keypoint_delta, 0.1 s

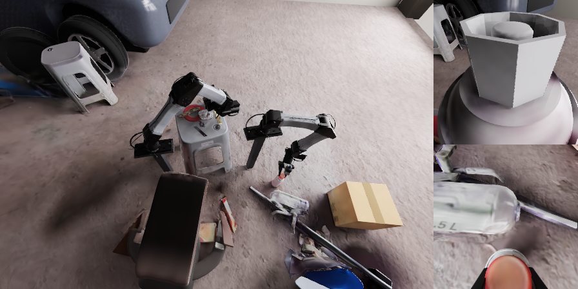R 452 1136 431, -24 68 -70, -94 0 34, 36. L -58 751 793, -49 25 84, 87 1 50, 58. Camera 820, -1 86 52, 100 1 0

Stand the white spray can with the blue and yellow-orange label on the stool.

R500503500468500512535499488 L500498500470497484527497516
